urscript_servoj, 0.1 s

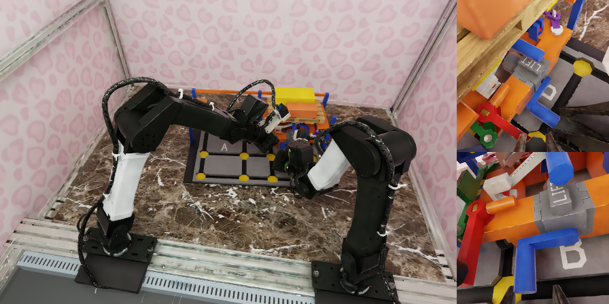R joints 30 108 30 52 14 28, 381 -126 35, 85 24 -46, 8 -94 -33, 30. L joints -43 115 77 2 6 5, 391 -87 94, 49 -60 -64, -77 -63 0, 17. Camera -278 -32 746, 67 10 -74, 15 -99 0
servoj([0.5169, 1.8936, 0.5193, 0.9149, 0.2410, 0.4889]) # right
rq_move(176) # right
servoj([-0.7499, 2.0103, 1.3440, 0.0288, 0.0989, 0.0946]) # left
rq_move(211) # left

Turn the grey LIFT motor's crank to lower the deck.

servoj([0.5077, 1.9252, 0.5715, 0.9300, 0.2346, 0.4807]) # right
rq_move(173) # right
rq_move(223) # left
